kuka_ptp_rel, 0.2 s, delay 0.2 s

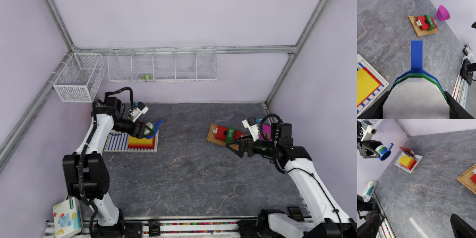R joints -2 64 54 -37 -52 -4, 282 -183 245, 46 77 -44, 55 -64 -54, 94. L joints 2 101 90 -65 52 33, 369 185 220, 18 -78 -60, -67 -54 51, 70. Camera -118 63 894, 64 -2 -77, -2 -100 1

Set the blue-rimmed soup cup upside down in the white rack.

R: PTP_REL {A1 0.22, A2 1.01, A3 1.04, A4 -0.58, A5 10.12, A6 -6.30}
R: GRIP(95.2)
L: PTP_REL {A1 3.31, A2 2.73, A3 0.43, A4 3.23, A5 -5.92, A6 4.31}
L: GRIP(58.6)
